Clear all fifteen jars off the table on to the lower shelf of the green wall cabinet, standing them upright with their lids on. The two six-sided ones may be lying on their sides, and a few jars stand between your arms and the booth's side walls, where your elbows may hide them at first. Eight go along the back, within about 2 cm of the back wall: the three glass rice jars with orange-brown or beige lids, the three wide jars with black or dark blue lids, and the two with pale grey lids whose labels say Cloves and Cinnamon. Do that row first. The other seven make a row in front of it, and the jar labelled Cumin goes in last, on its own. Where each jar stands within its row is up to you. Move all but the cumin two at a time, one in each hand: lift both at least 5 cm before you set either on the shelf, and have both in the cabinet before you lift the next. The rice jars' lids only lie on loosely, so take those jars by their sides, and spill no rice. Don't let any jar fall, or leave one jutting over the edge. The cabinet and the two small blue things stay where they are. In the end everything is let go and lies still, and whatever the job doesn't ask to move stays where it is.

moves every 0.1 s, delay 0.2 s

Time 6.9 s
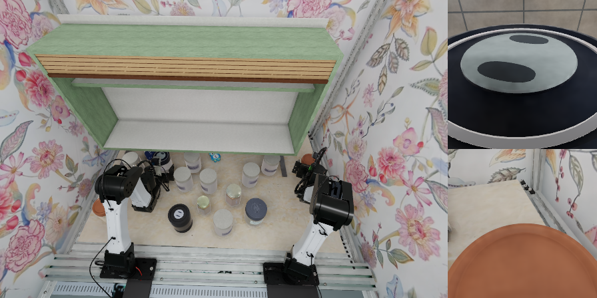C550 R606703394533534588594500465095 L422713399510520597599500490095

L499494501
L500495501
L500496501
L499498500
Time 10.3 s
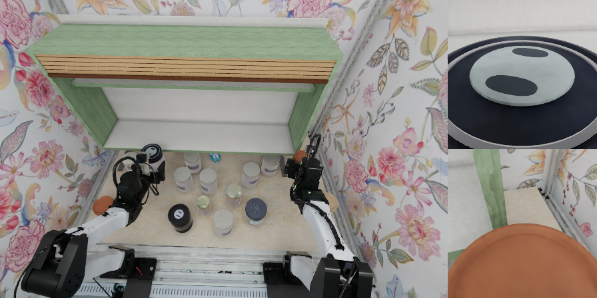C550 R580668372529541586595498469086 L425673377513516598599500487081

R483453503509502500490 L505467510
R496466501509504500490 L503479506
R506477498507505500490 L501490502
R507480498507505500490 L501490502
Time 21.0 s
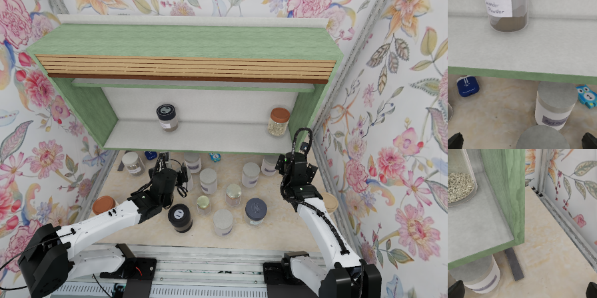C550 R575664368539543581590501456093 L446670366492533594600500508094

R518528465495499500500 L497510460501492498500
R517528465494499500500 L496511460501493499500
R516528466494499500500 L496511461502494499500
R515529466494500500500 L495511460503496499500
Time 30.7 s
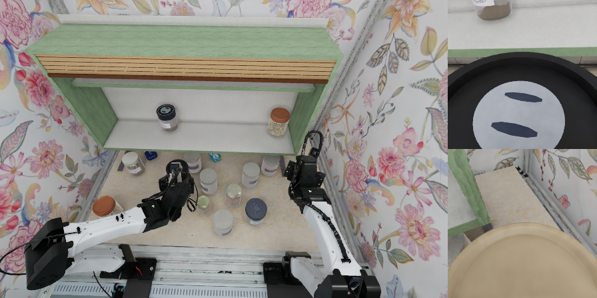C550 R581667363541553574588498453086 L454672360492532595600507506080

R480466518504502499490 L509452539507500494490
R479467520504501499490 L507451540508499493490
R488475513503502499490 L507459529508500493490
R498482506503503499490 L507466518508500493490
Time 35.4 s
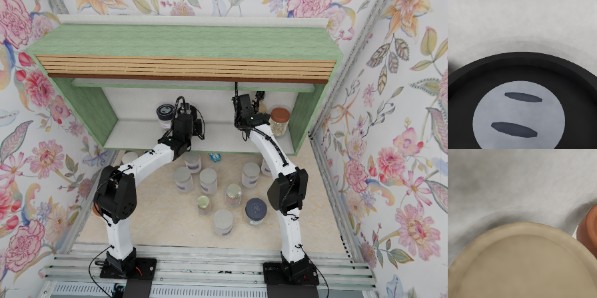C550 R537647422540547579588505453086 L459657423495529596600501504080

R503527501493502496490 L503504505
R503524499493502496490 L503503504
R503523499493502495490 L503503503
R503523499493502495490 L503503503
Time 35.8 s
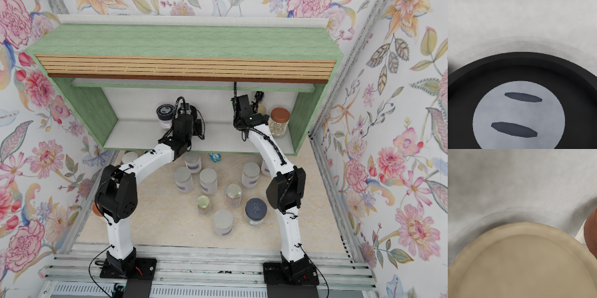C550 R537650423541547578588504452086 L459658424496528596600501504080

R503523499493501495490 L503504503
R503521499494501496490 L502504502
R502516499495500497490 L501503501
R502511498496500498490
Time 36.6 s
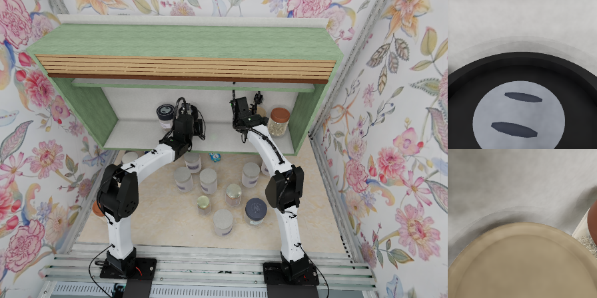C550 R538655423543550575587499451086 L460658425497527596600501503080

hold
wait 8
R500502500499500500514 L500501499500500500515
R500502500499500500509 L500501499500500500515
R500502500499500500508 L500501499500500500514
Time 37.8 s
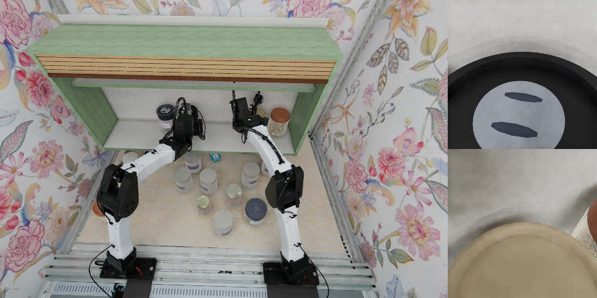C550 R538655423544550575587499450086 L460658425497527596600501503081

R499502500 L499508498497500502500
R498502500 L498513497495500503500
R498502500 L498513496494500503500
R499502500 L498513496494499503500
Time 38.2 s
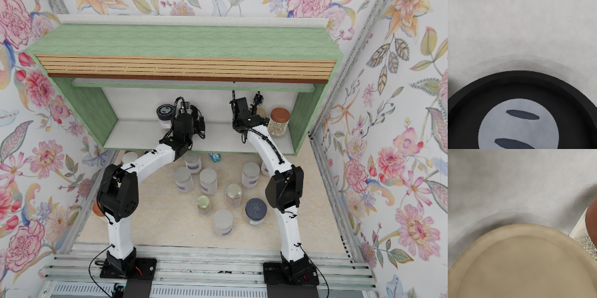C550 R538655423544549575587498450093 L460655426498522598600498503094

L498512497495499502500
L499508498497500502500
L500505498
L500503499
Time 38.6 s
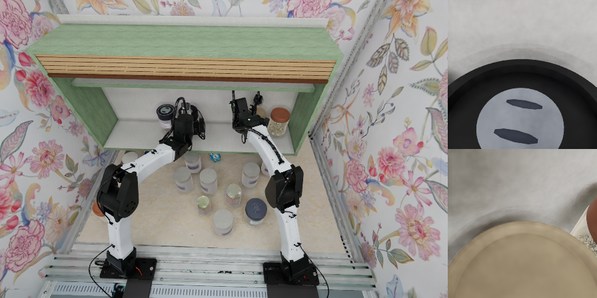C550 R538655422545550574587497450093 L460657426497525597600500503094

hold
L501497500
L501497500
L501497500
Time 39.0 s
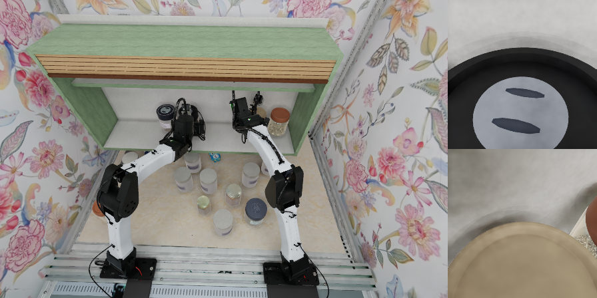C550 R538655422545550574587497450093 L460659425497527596600501503094

L500497500
L500497500
L501497500
L500497500
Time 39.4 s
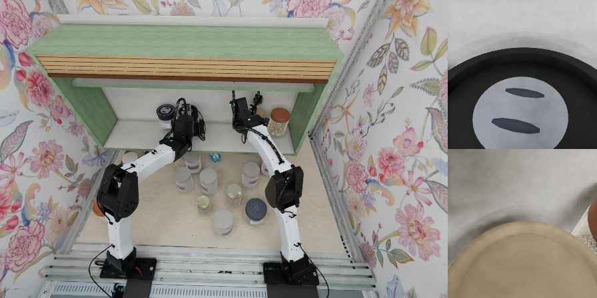C550 R538655422544550575587498450093 L460659425496527596600501503094

L501497500
R497496493 L500493490500499499500
R494492486500501500500 L500488480
R490487479 L500482468
R487481473500500500500 L502476461
R486475467501497500500 L499480458499499498500
R489470463502495500500 L492489458497498498500
R494472459502494501500 L483503461494497498500
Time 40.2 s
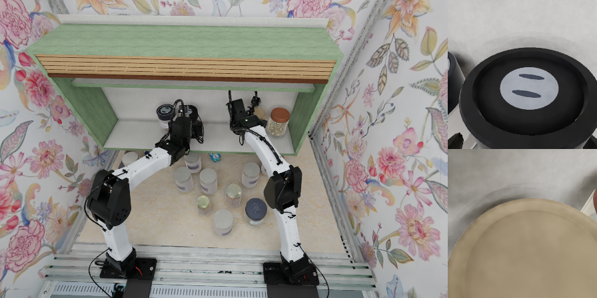C550 R534657419543553573587497451093 L459654416496527596600502503094

R497476459503493502500 L477512463492497499500
R499485462503492503500 L476517465492497499500
R498492465503491503500 L473518466492496498500
R497494467503491503500 L472517467493496498500
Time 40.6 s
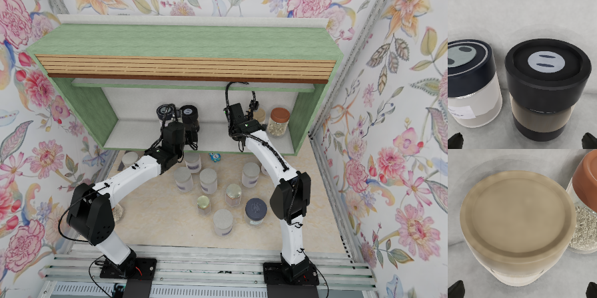C550 R532654407539555574590495456093 L453651404495529595600501505094

R496495468503490503500 L470517469494496498500
R496495468503490503500 L469517469494496498500
R496495468503490503500 L471518470494497498500
R497496469504490503500 L472518470493497498500
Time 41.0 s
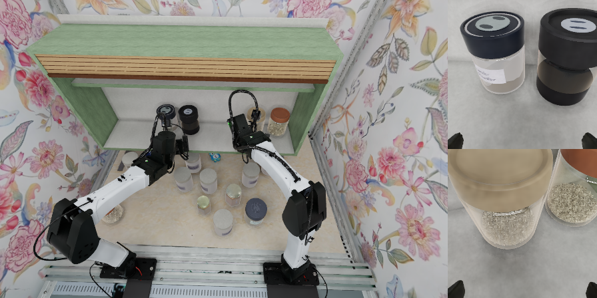C550 R533657398534557575592495462093 L446655394493534594600502507094

R497498468504490502500 L473519470493497497500
R498499468503490502500 L473520469493497497500
R497499469504489502500 L473521469493497498500
R498500469504489502500 L473521468493497498500
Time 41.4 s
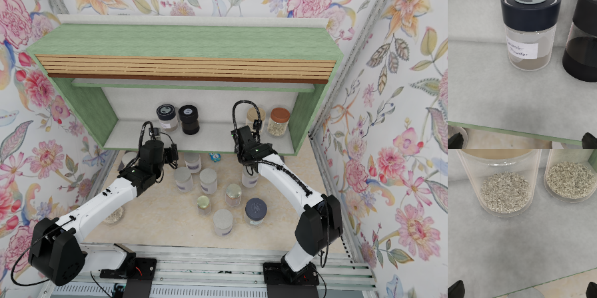C550 R533661386526559577595496470093 L434658383489538592599501512094

R498502468504489502500 L474521469493497498500
R498502469504489502500 L474522469493497498500
R497502469504489502500 L474523469493497498500
R498503469503489502500 L474523468492497498500
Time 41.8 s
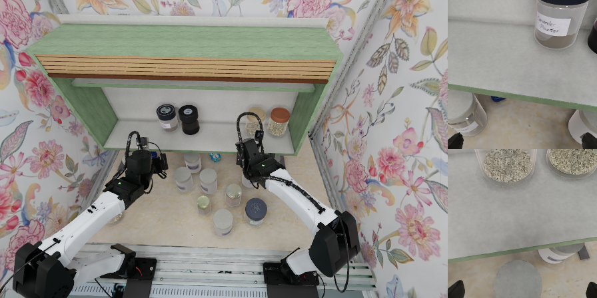C550 R533664375519559578598497479093 L424662374485541590599501515094

R498504469503489501500 L475523468492497498500
R499505469503489501500 L476523468492497498500
R499507468503489501500 L476525468492497498500
R499507468504488501500 L476527468492497498500
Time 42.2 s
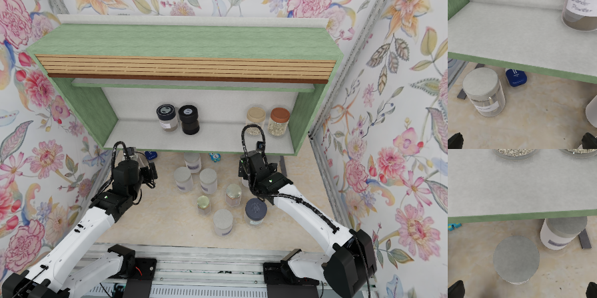C550 R533667365511560579599498488093 L414665364482544588598500520094

R499508468504488501500 L477527468491497499500
R499508469504488501500 L478527468491497499500
R498509470504488501500 L479527468491497499500
R499510470503488501500 L479528467491497498500
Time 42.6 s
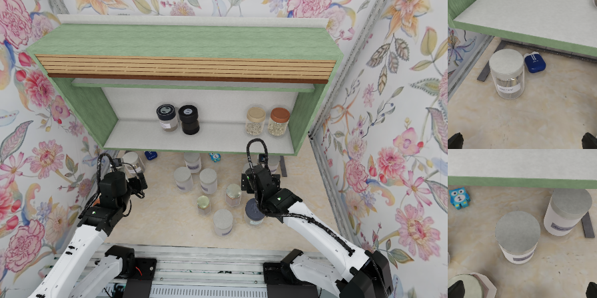C550 R534672355503559580600498498093 L405670354477547585596499527094

R499511469503488501500 L479528467491497498500
R499512469503488501500 L480526467492496498500
R500515468502487500500 L482527467491496498500
R502518469501488499500 L485527468492496497500
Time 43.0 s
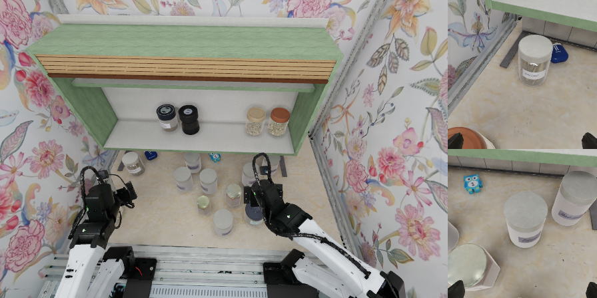C550 R534674347495558581600500507093 L396673345470547583594499534094

R503519471500489498500 L488524472493496497500
R502517476500491497500 L494521478494498497500
R502514481500492498500 L496518483494499497500
R502514485500493497500 L497515486495498497500
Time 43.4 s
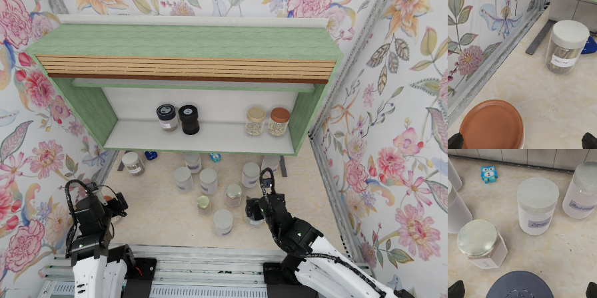C550 R534678336483555582598502519093 L386679334461550577589500546094

R502512487500494498500 L496514488496497497500
R501510489500495498500 L498512491497498497500
R500509490500495498500 L497511492497498497500
R501508491501496499500 L498510493497498497500
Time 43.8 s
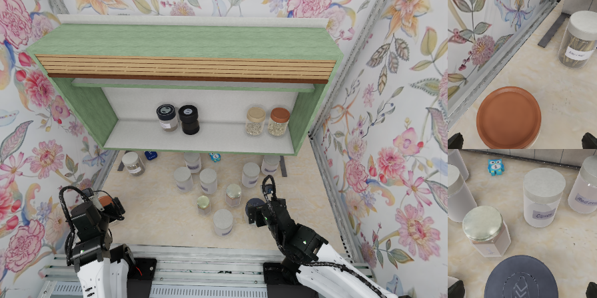C550 R534680332479555581597501524093 L384681329457552574586501550094

R501508491501496499500 L498509493498498497500
R501508491501496499500 L499509493498498498500
R501507493501496499500 L499508494498499498500
R502507495501497499500 L501508497498500498500
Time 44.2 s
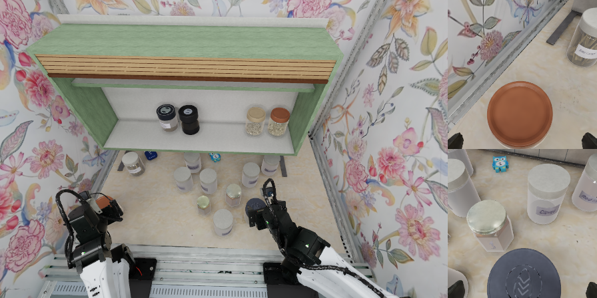C550 R534681330477555580596502527093 L381682327454552571584501554094

R501506496 L502507498498501497500
R501506497 L503507500498502497500
R501505497 L503506500498502497500
R501505497 L503505500498502498500
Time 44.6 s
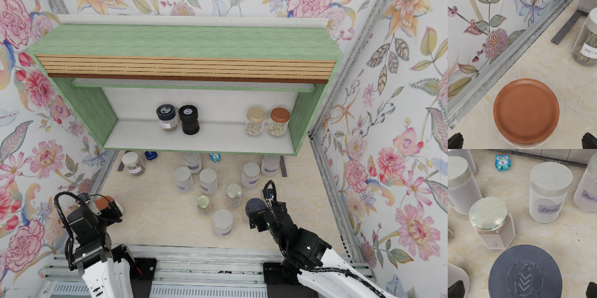C550 R534682329476555580596502528093 L381683325452552571583501556094

R500504498 L503505500498501498500
R499502499 L502505500
L502504500
L501503500
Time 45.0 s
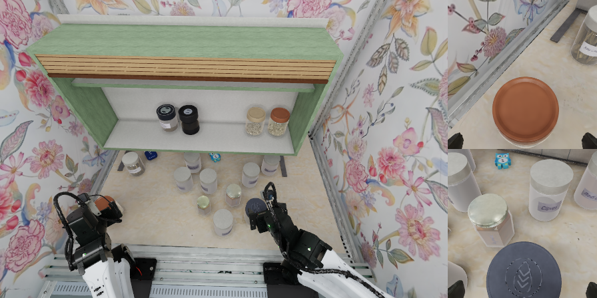C550 R535683329476555580596501529093 L381683325453553571584501555094

L501503501
hold
hold
hold
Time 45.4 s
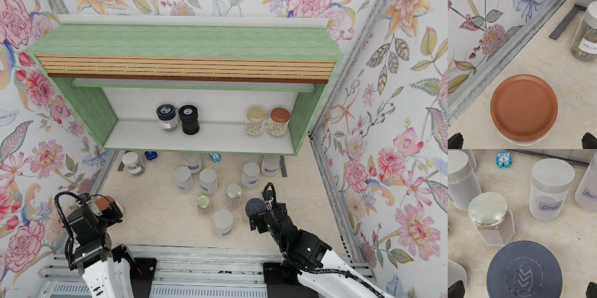C550 R535683329475555580596500530094 L382684325454554570584501554094

L498499499
hold
hold
R499510501 L497507503
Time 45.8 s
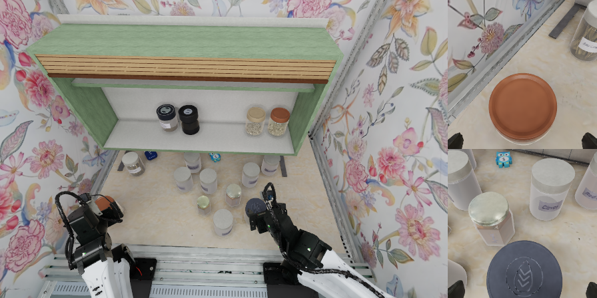C550 R535683329475555580596500530094 L382684325455555570584500554094

R498521501 L495515506501500501500
R498532502 L493522510
R496533505 L490521513503500502500
R495528508502500503500 L488516517505500503500
R494521511503500504500 L487512519506500504500
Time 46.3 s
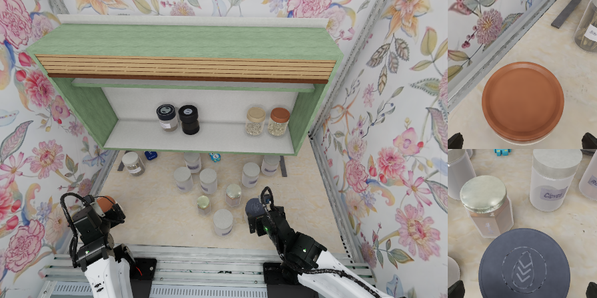C550 R535692328476557579595499530094 L381692326456558568584500554094

R494510510504500504500 L489502517507501504500
R494505511503500503500 L489497516507500504500
R494501510503500503500 L489494516507500505500
R496502510503501502500 L490497515506501504500
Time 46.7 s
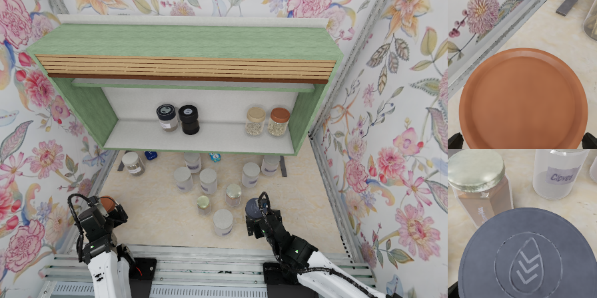C550 R534702329475557578595499531094 L379701330456559568584500555094

R497504508 L491498513505500503500
R498502507 L493494511505501503500
R499502508 L494492511505501503500
R500502508 L494494510505501503500
